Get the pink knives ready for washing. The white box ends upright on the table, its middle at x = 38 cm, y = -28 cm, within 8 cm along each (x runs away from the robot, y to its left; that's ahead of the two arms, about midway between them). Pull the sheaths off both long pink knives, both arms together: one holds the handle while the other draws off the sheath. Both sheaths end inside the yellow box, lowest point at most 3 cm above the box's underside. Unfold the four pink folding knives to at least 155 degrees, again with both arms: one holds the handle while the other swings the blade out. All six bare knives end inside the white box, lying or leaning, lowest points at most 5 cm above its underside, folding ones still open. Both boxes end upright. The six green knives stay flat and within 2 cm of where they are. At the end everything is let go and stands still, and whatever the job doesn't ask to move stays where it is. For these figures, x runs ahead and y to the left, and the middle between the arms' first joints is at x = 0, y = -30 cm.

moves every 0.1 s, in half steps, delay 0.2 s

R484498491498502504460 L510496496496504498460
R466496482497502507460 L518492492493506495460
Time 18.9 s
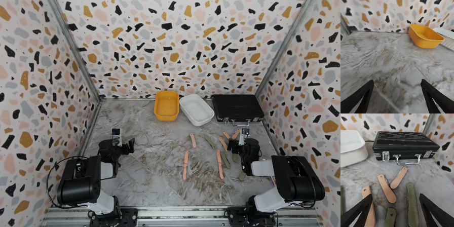C550 R601709376514549586599494487095 L441705377521537590597483484095

R422490459490504513474 L544476481484518487460
R392480441486506518493 L568462476476526479471
R373480425480508518500 L589454467461536469481
R378492413473514513500 L602466455446542463495
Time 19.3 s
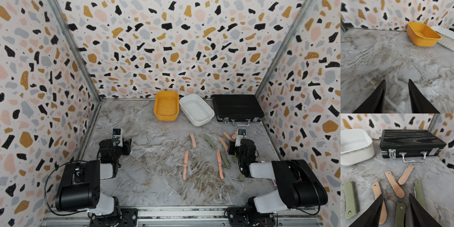C550 R591708373509552585600497491051 L444703375525540588596480481038

R382504413464514503500 L603484443427544455500
R387506413462514493500 L606494431416544453500
R393514413458514487500 L602494425407542451500
R396526410454514481500 L601492422403540452500
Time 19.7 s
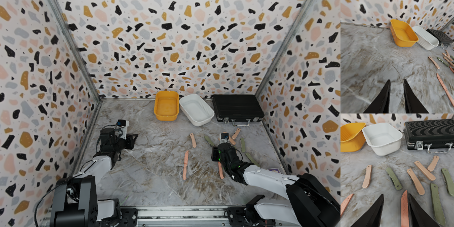C550 R563705360499561579600504498049 L457692374548549573587462469027

R401540410451516482500 L596490418397534456500
R401544408450520486500 L593484415396530460500
R404542411451526493500 L596472414394528463500
R402540412451530499500 L594466413392526469500
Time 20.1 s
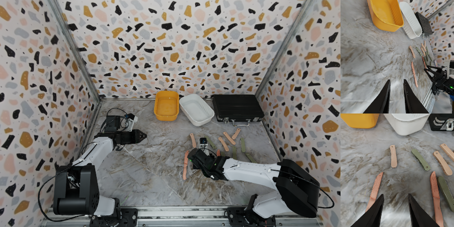C550 R539708347501578563600498501049 L471688368569560540571434475027

R430532428460530503500 L596458414396524475500
R457522441467528502500 L594450413398522480500
R494512461479522498500 L576454419415518487500
R507504477487514495500 L557458430430512491500
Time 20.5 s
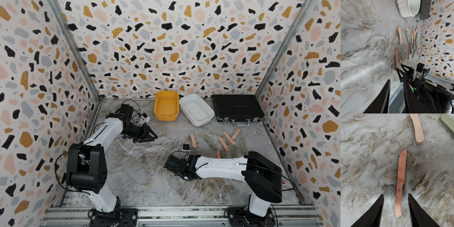C550 R520714336504589545600500492049 L486682361580561501561420499027

R510500485494508493500 L528472447450504495500
R508498490496504494500 L513480462465500495500
R507496494499502493500 L506486474476498495500
R507496494499500493500 L505488483483500495500
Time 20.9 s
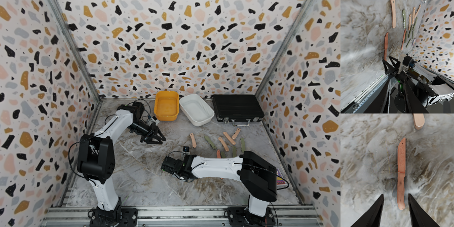C550 R519715333506592539599500485049 L495678354580556480559421515027

R504496495 L504490484484500496500
R505498498 L505490487484500496500
R504498500 L505492489489500495500
L503494493493500497500
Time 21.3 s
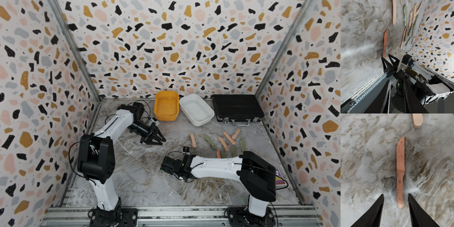C550 R519715332507592538599498484049 L495677353581555478558421519027

L502496496
hold
R498498504
hold
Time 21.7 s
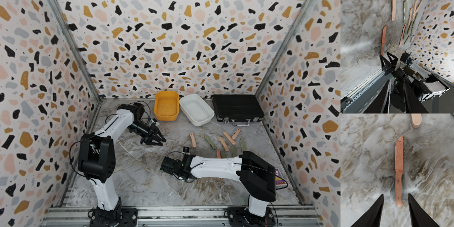C550 R520715332509592537599497484049 L495676352582552476557421523027

hold
hold
R505514504502500501483
R512526507502500501483
R512540507500500500491
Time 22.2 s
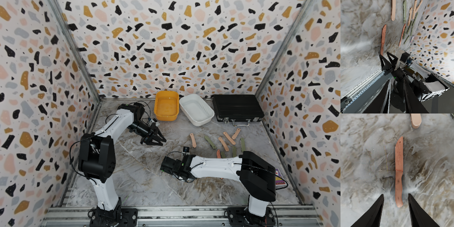C550 R520715332509592538599497484045 L495676352582552476557421523027

R516548504
R509538504
R509524504
R509512504
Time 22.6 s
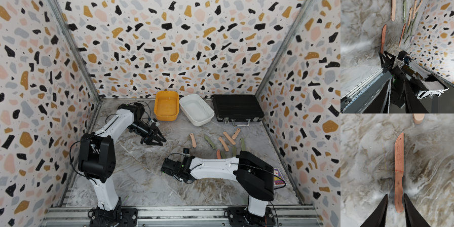C550 R520719332509592538599497484033 L495676352582552476557421523027

R512510503
R513510501
R513510501
R510508502
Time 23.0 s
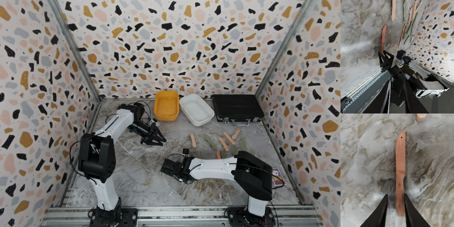C550 R520720333508592538599498485033 L495676352582552476557421523027

R504504500
hold
hold
hold
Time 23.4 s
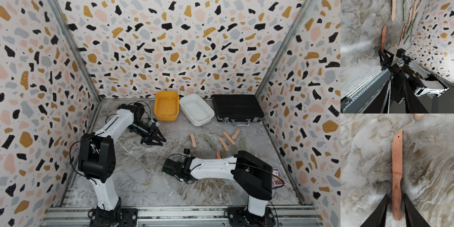C550 R521721333509592538599497484033 L495676352582552476557421523027

R501500498499500502467
R501500498499500502467
R503500497500500500484
R502500496498500499484
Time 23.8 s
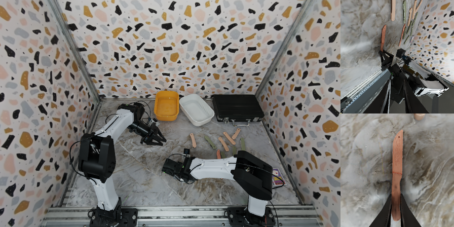C550 R521721333508592539599498484017 L495676352582552476557421522027

R502500496498500499484
R501482498502498505490
R501464498506498511490
R509436504504474517490
R507412514504452523490
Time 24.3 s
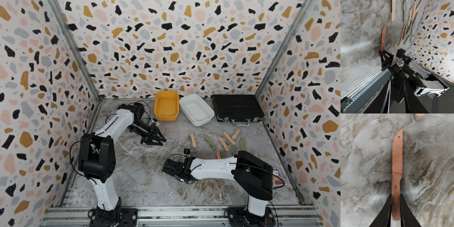C550 R522721333508592539599498485017 L495676352582552476557421522027

R507420525495428522490
R502440527491410516490
R498466521490398513490
R497476512490390515490
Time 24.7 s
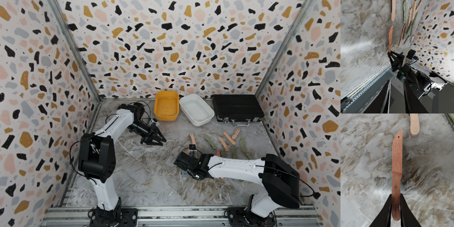C550 R528711335493593537600506504017 L495676352582552476557421522027

R494470509492386525490
R487462510495384535490
R486458507500384543490
R488456504502384548490
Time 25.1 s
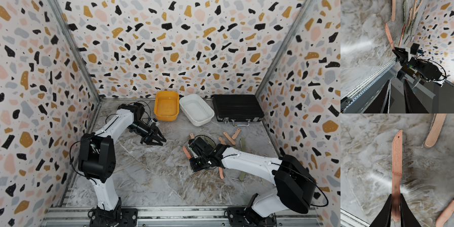C550 R534709338476595520588513545017 L495676352582552476557421522027

R490454503505386556490
R491450505506390561490
R493448506507396568490 L514504497493498495500
R497444503509402573490 L530508495486498492500
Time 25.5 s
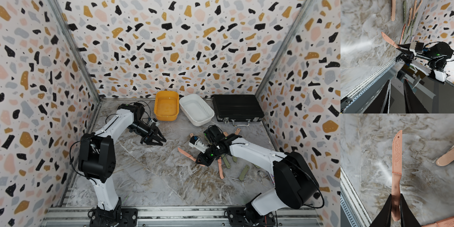C550 R539706341453588499554530579017 L495676352582552476557421522027

R501444498509412573490 L565518488472498480500
R505444493509422573490 L592524481456496469500
R501446487507442561490 L587522482457496467500
R497450486503458551490 L571510490467496469500
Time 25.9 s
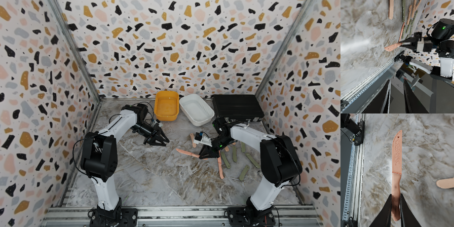C550 R543703347436573476507536593017 L501678351583548472555420526027

R490456483500474537490 L540492501479496476500
R486462488498486527490 L520486504488496482500
R486470492494494519490 L507488503489496489500
R486474497494500515490 L503490499492496493500
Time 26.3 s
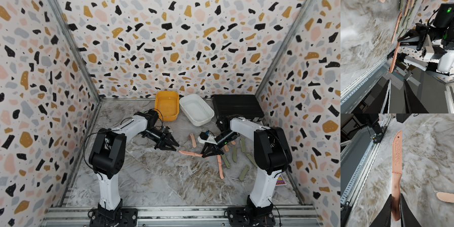C550 R545700346430562464481532593017 L512681348587535465547419536027

R487476501493502512490 L501492498492496493500
R488478504494502510490 L501494498491496494500
R490482504494502509490 L500494496493498495500
R493488501493502506490 L499494497
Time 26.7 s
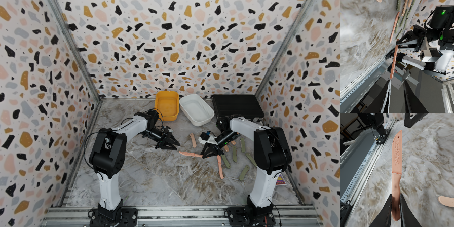C550 R544699345429559463477531592017 L512681349588532466544419538027

R496494498495502502490 L499496497
hold
hold
hold
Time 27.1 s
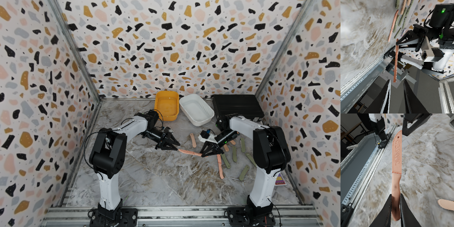C550 R543697345426556462477532592017 L513680348589530465543419541027

hold
hold
hold
hold
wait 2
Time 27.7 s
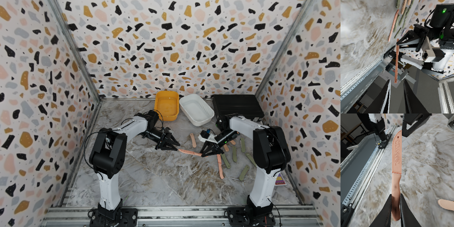C550 R543697346426556462477533592017 L512680348589529465543419541027

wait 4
L508502497
L516508492
L531514487501500498500
L544518483
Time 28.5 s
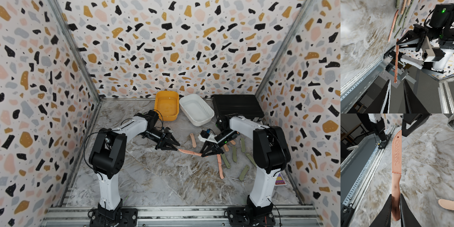C550 R543697346426556462477533592017 L512681348589529466542419541027

L550516484
L549510490
L534502501
L522500505
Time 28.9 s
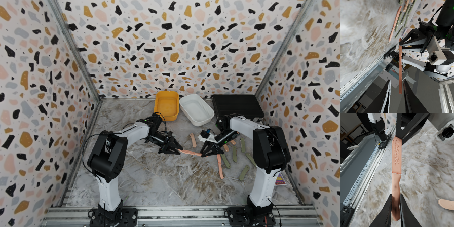C550 R543697346426556462477533592017 L516683345589529465543420542027

L513498505501498498473
L510500502501500498473
L509502499500500500491
L507502499
